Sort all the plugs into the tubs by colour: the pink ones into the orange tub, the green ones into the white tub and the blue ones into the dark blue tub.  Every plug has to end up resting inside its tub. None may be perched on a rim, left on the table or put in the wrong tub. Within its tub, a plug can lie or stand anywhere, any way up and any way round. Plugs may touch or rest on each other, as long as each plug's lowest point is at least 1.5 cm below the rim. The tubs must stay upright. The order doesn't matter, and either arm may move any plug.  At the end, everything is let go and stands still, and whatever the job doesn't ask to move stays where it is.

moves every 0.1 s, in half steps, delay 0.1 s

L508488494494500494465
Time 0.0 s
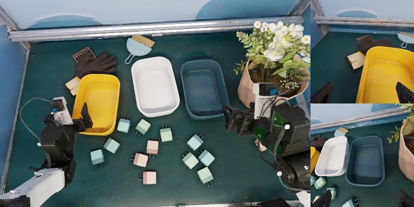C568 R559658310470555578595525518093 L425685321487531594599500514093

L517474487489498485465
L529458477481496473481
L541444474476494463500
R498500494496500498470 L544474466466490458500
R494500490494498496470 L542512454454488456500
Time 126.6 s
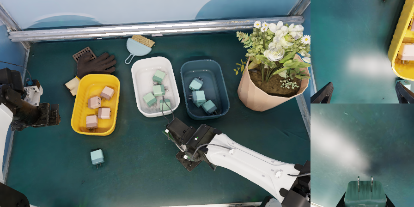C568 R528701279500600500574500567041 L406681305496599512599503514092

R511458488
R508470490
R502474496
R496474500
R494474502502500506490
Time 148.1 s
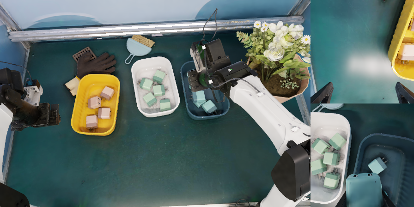C568 R534679344479587544595507531043 L406681305496599512599503514092

R518584543498488504490
R512596535498490504490
R507604528498490504490
R499606522496492506490
R493602520498494506490
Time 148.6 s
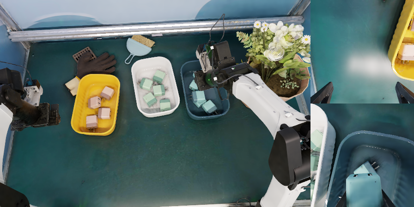C568 R540692349479588543594507533043 L406681305496599512599503514092

R489582517500494506490
R487566515500494506490
R489546513500494506514
R489538512500494506511
R490526508498494506509
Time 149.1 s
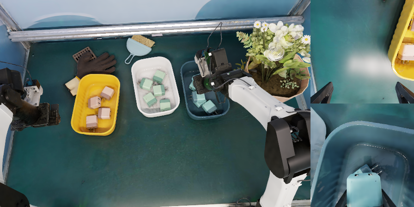C568 R540700351478587544594507534049 L406681305496599512599503514092

R492518502496496506500
R496488496494496504500
R496458492494496504500
R503422478494496504539
R508392468498496506539
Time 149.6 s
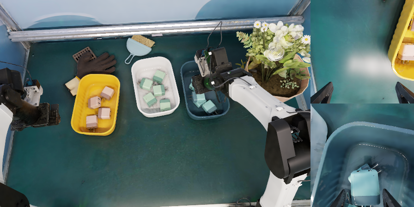C568 R540698350478588542594507534063 L406681305496599512599503514092

R512392453500496506521
R517408443496496506500
R513450449492496504500
R510486456488496501500
R503514472486496501500
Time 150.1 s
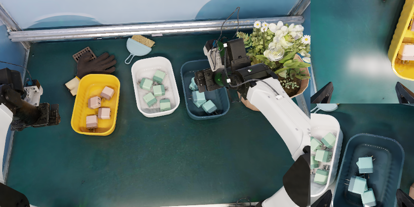C568 R543675343477585547594507534092 L406681305496599512599503514092

R501526482488496501500
R498524490490496502500
R496520494492496504500
R496516496494496504500
R496516496494496504500
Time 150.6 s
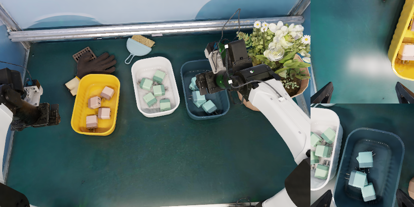C568 R544676340477587545594507534092 L406681305496599512599503514092

R496516496494496504500
R496514498494496504500
R496514498494496504500
R496514498494496504500
R496514498494496504500
R496514498494496504500
R496514498494496504500
R496512500
R496512502
R496512502
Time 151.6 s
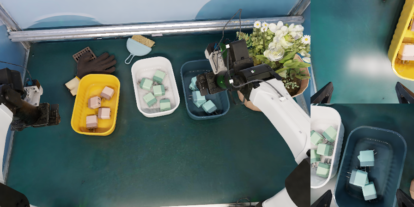C568 R544676340475587543593509535092 L406681305496599512599503514092

R496512504
R498512504
R498512504
R498512504
R498512504
R498512504
R498512504
R498508504
R498502504
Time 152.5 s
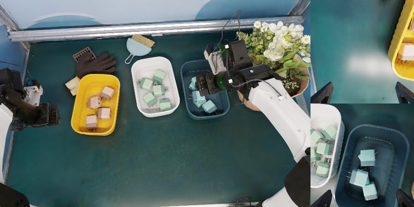C568 R544677340475588541593510535092 L406681305496599512599503514092

R500496504
R500494502
R500494502
R500494502
R500494502
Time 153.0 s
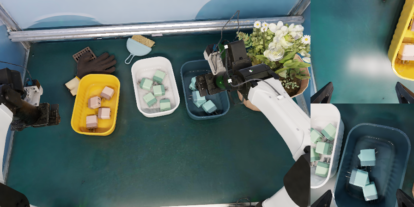C568 R544678340475588541593510535092 L406681305496599512599503514092

R498494502
R498494502
R498494502
R500494502
R500494502
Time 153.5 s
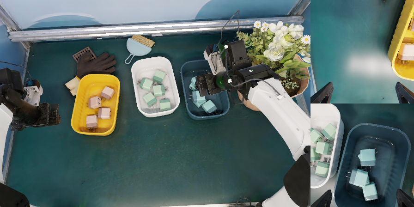C568 R544678340475588541593510535092 L406681305496599512599503514092

R498494502
R500494502
R500494502
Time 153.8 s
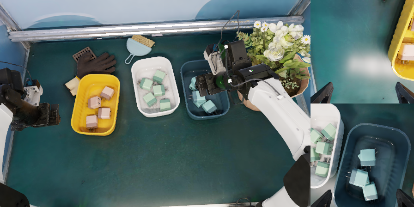C568 R544678340475588541593510535092 L406681305496599512599503514092

done
